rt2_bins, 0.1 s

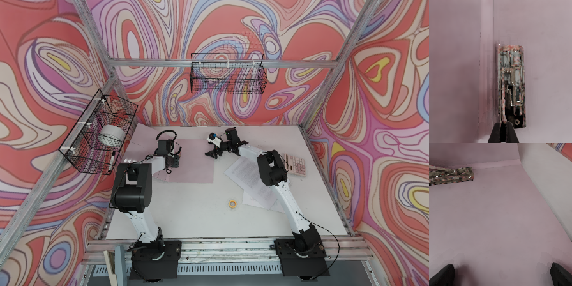R 538 91 18, 20 88 -43, 97 -22 0, 88. L 431 291 41, 55 -3 -84, -5 -100 0, 6. Camera -115 72 873, 63 -2 -78, -2 -100 1

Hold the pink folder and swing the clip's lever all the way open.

0 128 128 128 128 128 128 22 129 128 130 128 133 128 255
